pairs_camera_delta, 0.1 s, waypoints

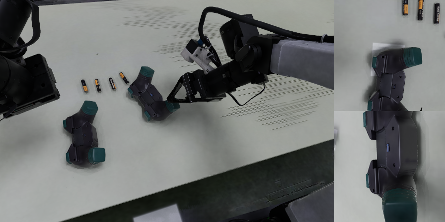R 37 -32 574, -74 31 60, 61 -7 79, 83. L -222 -24 421, -4 13 99, 92 -39 9, 39. Camera 562, 14 -50 -86

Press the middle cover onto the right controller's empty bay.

R: position x=+15 y=-21 z=-17 rotation rx=+1.6 ry=+0.0 rz=+0.6 grip=+1 | L: position x=-27 y=+26 z=-17 rotation rx=-2.9 ry=+1.5 rz=+2.2 grip=+1
